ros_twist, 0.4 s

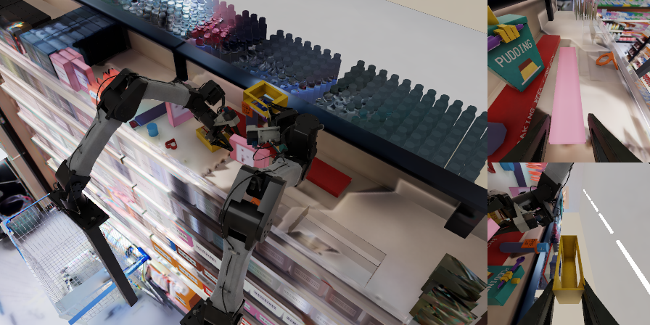R 492 -57 294, 39 92 0, 0 0 100, 36. L 490 81 70, 8 -86 -50, -99 -10 1, 55. Camera -190 -532 1023, 50 42 -75, 64 -77 0

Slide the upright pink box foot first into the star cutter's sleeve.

right_twist: {linear: {x: 0.000, y: 0.000, z: 0.000}, angular: {x: 0.00, y: 0.00, z: 0.00}}
right_gripper: {position: 0.000}
left_twist: {linear: {x: 0.001, y: 0.000, z: 0.004}, angular: {x: 0.00, y: 0.01, z: 0.00}}
left_gripper: {position: 0.000}
